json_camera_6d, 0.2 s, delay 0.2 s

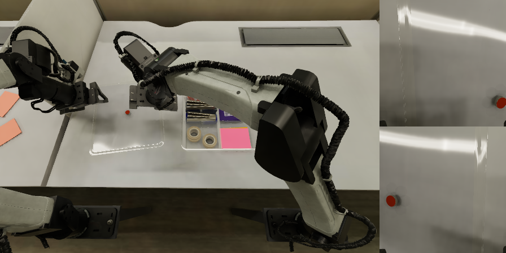R -127 -71 554, -34 18 92, 94 2 34, 93. L -331 -79 569, 24 12 96, 95 -24 -21, 94. Camera 548, -1 -42 -91
{"right": {"position": [-0.127, -0.071, 0.554], "rotation": [-0.044, -0.983, 0.179, 0.939, 0.021, 0.343], "gripper": 0.093}, "left": {"position": [-0.331, -0.079, 0.569], "rotation": [-0.201, -0.964, 0.174, 0.949, -0.235, -0.210], "gripper": 0.094}}

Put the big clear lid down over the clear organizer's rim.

{"right": {"position": [-0.133, -0.073, 0.560], "rotation": [-0.017, -0.987, 0.157, 0.940, 0.037, 0.339], "gripper": 0.094}, "left": {"position": [-0.331, -0.079, 0.569], "rotation": [-0.201, -0.964, 0.174, 0.949, -0.235, -0.210], "gripper": 0.094}}
